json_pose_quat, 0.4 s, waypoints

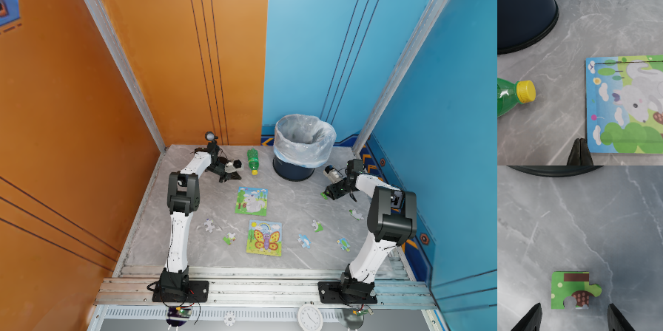R 421 -342 46, 39 20 -90, 49 -87 2, 53. L 478 107 72, -3 -80 -60, -99 10 -7, 0. Camera -122 48 897, 64 1 -77, 1 -100 -1
{"right": {"position": [0.421, -0.342, 0.046], "rotation": [0.048, -0.943, -0.248, -0.217], "gripper": 0.053}, "left": {"position": [0.478, 0.107, 0.072], "rotation": [0.307, 0.589, -0.675, 0.322], "gripper": 0.000}}

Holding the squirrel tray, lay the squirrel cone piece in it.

{"right": {"position": [0.414, -0.341, 0.027], "rotation": [0.051, -0.945, -0.248, -0.206], "gripper": 0.054}, "left": {"position": [0.466, 0.107, 0.044], "rotation": [0.338, 0.600, -0.660, 0.299]}}
